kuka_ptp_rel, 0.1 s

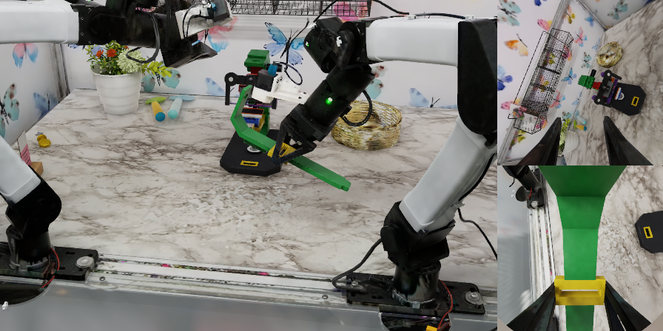R joints 35 67 54 -54 -28 -33, 155 -91 163, 0 59 -81, 97 -19 -14, 60. L joints -44 64 56 -9 -12 53, 303 67 309, 82 -49 -30, -50 -33 -80, 53. Camera -722 -154 617, 87 12 -48, 14 -99 0

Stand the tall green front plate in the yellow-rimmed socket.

R: PTP_REL {A1 -4.03, A2 4.54, A3 2.18, A4 -1.81, A5 -4.76, A6 -6.13}
R: GRIP(49.0)
L: PTP_REL {A1 1.85, A2 -0.73, A3 -1.53, A4 0.65, A5 4.59, A6 -2.18}
L: GRIP(58.3)
